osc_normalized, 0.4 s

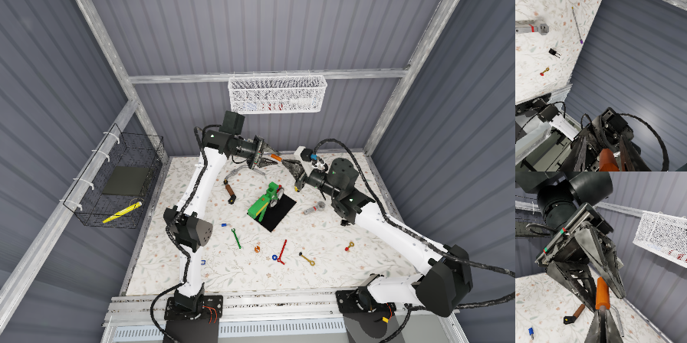R 353 -26 369, 62 78 0, 77 -61 20, 5. L 380 1 364, 1 -92 -40, 46 -35 82, 32. Camera -118 74 898, 64 -1 -77, -3 -100 -1

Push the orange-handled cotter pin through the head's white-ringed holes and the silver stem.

[0.000, 0.000, 0.000, 0.000, 0.000, 0.000, 1.00, 0.000, 0.004, 0.002, 0.000, 0.000, 0.000, 0.33]
